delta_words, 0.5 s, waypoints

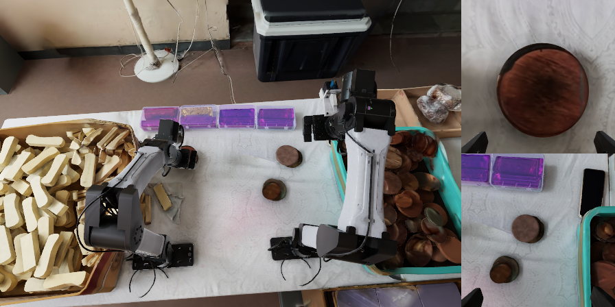R 247 580 377, -2 90 44, 100 0 5, 95. L -205 808 400, 4 95 32, 100 -1 -10, 95. Camera 872, -2 88 47, 100 2 0

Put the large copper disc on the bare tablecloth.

R right 0 L right 2 down 18 away 1 tipaway 0
